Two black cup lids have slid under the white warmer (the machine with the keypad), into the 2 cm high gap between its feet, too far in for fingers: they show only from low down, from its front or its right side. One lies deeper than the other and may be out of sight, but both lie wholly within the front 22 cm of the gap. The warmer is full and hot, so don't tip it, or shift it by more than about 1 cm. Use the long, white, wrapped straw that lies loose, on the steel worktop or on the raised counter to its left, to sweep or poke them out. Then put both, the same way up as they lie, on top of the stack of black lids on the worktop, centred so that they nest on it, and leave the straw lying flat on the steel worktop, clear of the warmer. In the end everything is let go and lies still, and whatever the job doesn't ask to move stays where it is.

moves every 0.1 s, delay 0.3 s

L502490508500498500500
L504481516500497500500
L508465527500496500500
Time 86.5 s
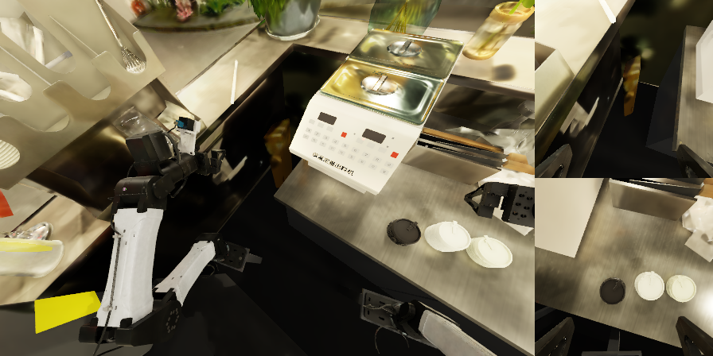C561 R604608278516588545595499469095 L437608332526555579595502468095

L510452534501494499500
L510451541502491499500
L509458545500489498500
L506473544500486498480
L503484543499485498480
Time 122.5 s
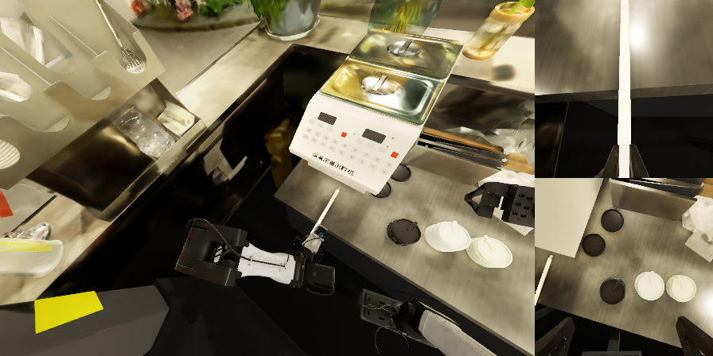C561 R604608278516588545595499469095 L515682274531569566579519442011

L544488480493493486490
L539489483494494486490
L537490484494495485490
L535490486494496484490
L536490486494497484490
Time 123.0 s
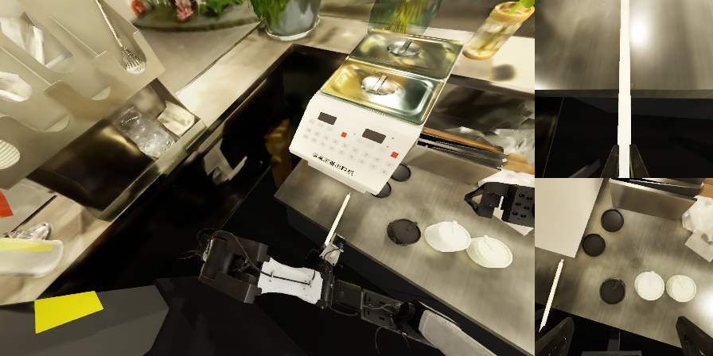C561 R604608278516588545595499469095 L527680266528570566583518447011

L537489486494497483490
L538489486494497483490
L537489486494497483490
L537490486494497483490
L536490486494497483490
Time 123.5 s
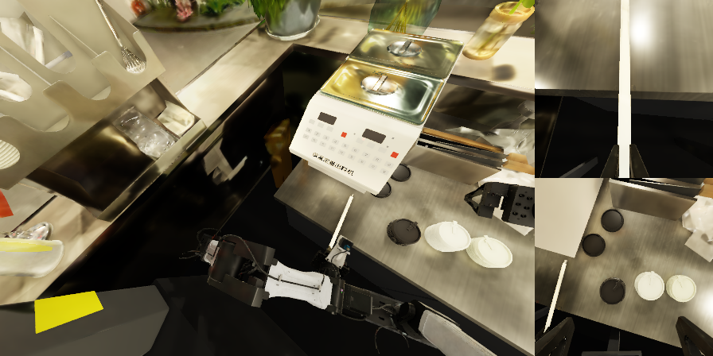C561 R604608278516588545595499469095 L530680264526571566584517448011

L534490488494498483490
L531490489494498484490
L529490490495498484490
L529490490495498484490
L530490490495498483490
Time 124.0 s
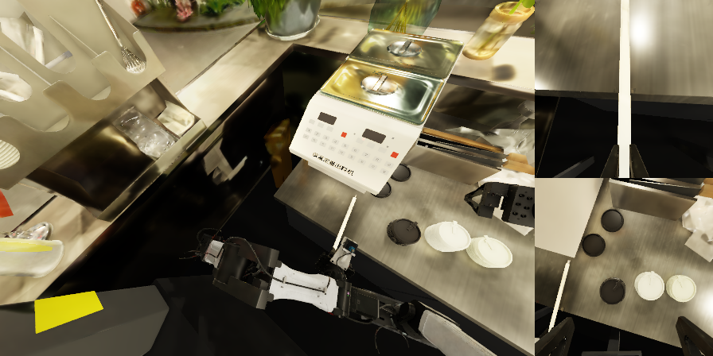C561 R604608278516588545595499469095 L533680262526571565584516449010

L531490490495498483491
L529491490495498484490
L524493492496499486490
L517496495497499490490
L512497497498500493490
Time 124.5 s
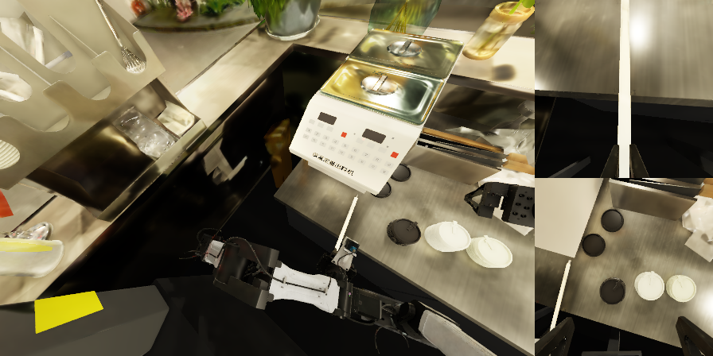C561 R604608278516588545595499469095 L535679262528571565585512449010

L508498498499500495490
L505499499499500497490
L502499500
hold
hold
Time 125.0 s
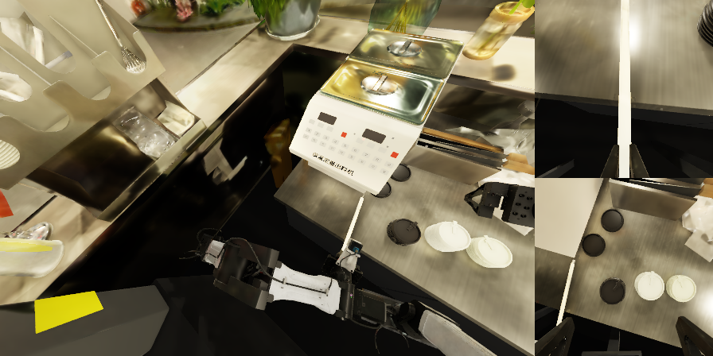C561 R604608278516588545595499469095 L540678260534570563587503450010

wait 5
L499504500499500501491
L499507498497500502490
L499510498496501503490
L499512497496501503490
L500511497497501503491
L499509498498501502490
L500507499
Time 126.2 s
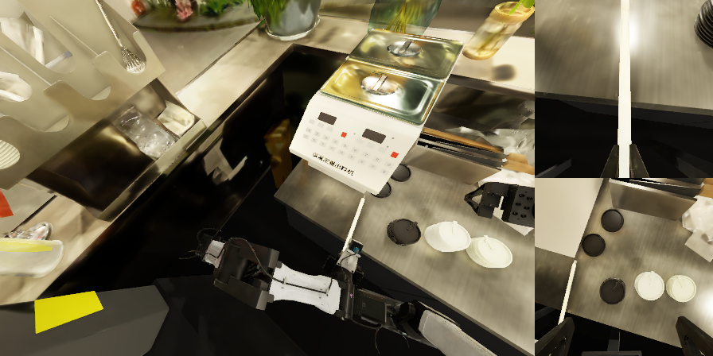C561 R604608278516588545595499469095 L540678259534571561586502450010

L501504499
L502505500498501502490
L503505501498502502490
L506505505498502502490
L510505510497503502490
L513505515497502502490
L514505517496502503491
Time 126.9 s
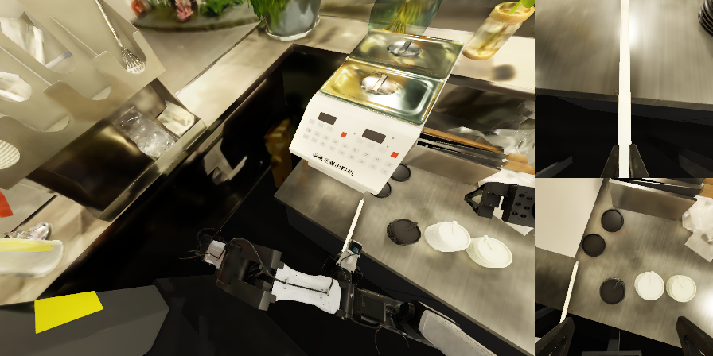C561 R604608278516588545595499469095 L540680259534572560586502449010

L516505519497503503490
L516505519497504502490
L518506523498504502490
L521507525498504502490
L522507528498503502490
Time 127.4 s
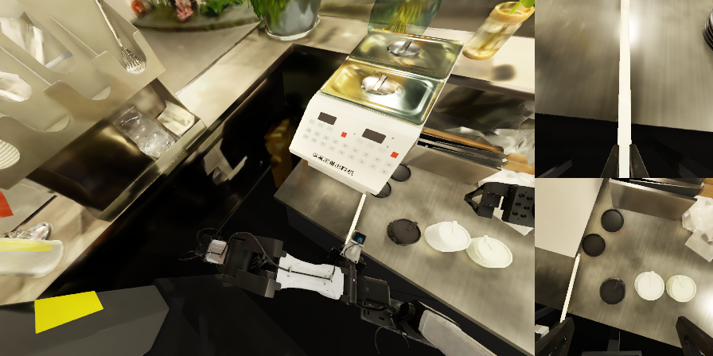C561 R604608278516588545595499469095 L544680266533573560586502449010

L522508528498503502490
L521508528498504502490
L521508527498505503490
L524508528498505503490
L527509529498506504490
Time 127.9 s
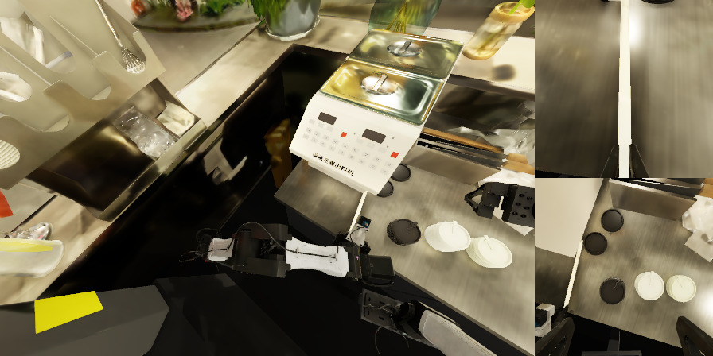C561 R604608278516588545595499469095 L551681278532573560586503449010

L528510530498506504490
L526510528498506504490
L517509518498506504490
L515508513497505504490
L515507510497505503490
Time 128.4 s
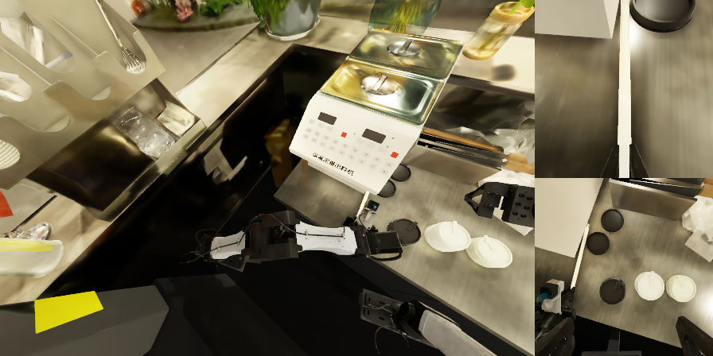C561 R604608278516588545595499469095 L561682291533574559585504448010

L517508511497504502490
L512508511498504502491
L510507507498504502490
L510507503498504502490
L511506500498504501491
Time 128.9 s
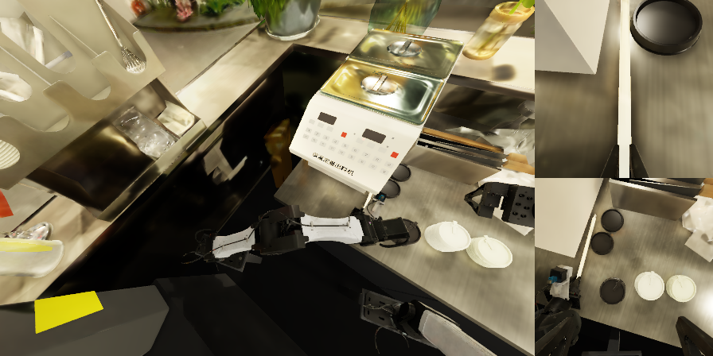C561 R604608278516588545595499469095 L568682298534574558584504446010

L511506499498504501490
L510505500498504501490
L510505500498504500491
L508505500498503500491
L506505500498503500490
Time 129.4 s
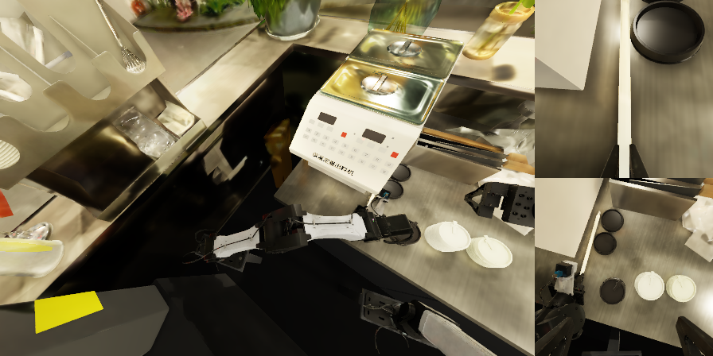C561 R604608278516588545595499469095 L572682299535574557583504445010

L505505500498503500491
L504505501
L504505501
L504505500
L504505500
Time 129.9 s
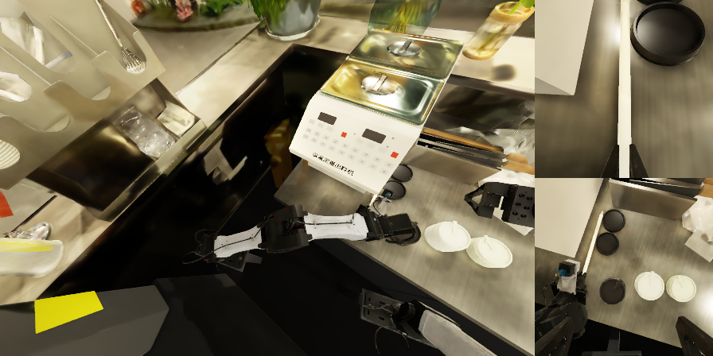C561 R604608278516588545595499469095 L574683299536574557582503444010

L503505500
L502505499
L501504498
L500504498
L499504498
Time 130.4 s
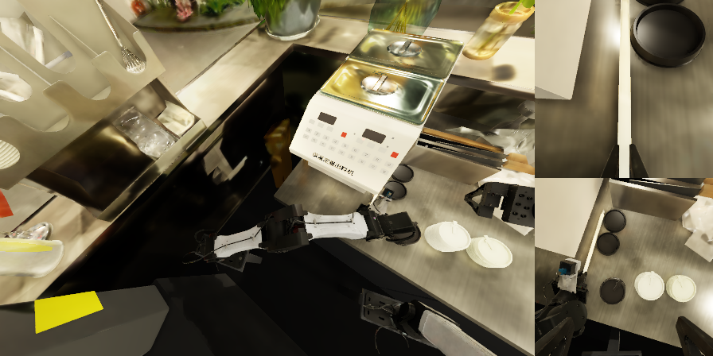C561 R604608278516588545595499469095 L575683299537574556582502443010

L498504498
L498503498
L498503498
L498503498
L498503498
L498503498
L498503499
L497493498503499499490
L496482497506499496491
L494472494508500495491
L493463492510500494490
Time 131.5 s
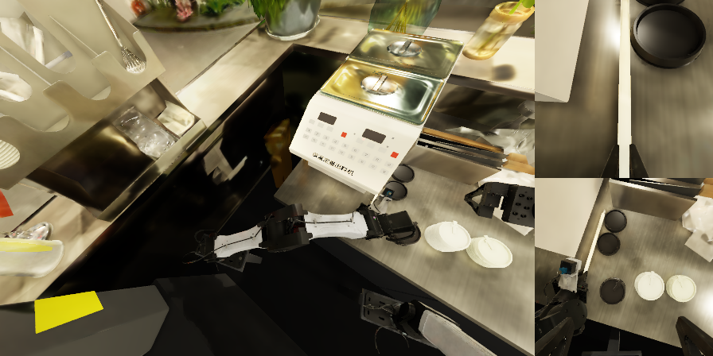C561 R604608278516588545595499469095 L575683300538574556582502442010

L498458485510504493491
L504453480509508490491
L512450475508513488491
L519447471507517486490
L525444467506520484490
